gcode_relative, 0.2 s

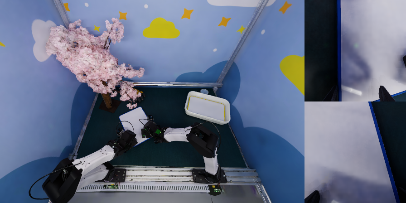R 299 70 22, 56 33 -76, 32 -93 -18, 96. L 205 185 26, 51 -20 -84, 44 -78 45, 54. Camera -126 55 888, 63 -1 -78, 0 -100 1

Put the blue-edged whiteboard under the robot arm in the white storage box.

T1 G91 G1 X-3.2 Y-0.5 Z9.3 A0.6 B8.2 C2.9 S96.1
T2 G91 G1 X-0.5 Y0.3 Z0.0 A-0.2 B-0.3 C-0.1 S54.7
